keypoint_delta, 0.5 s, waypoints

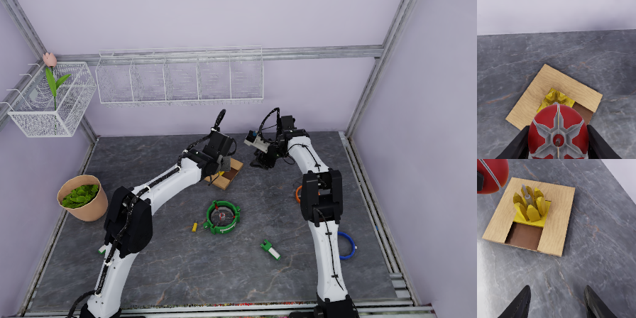R 58 817 660, -66 71 23, 33 1 94, 54. L -80 770 624, 1 71 70, 100 0 -2, 55. Camera 888, 0 78 63, 100 1 0

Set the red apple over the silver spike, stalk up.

R500500500501500504499500496 L496502534491504494512504495
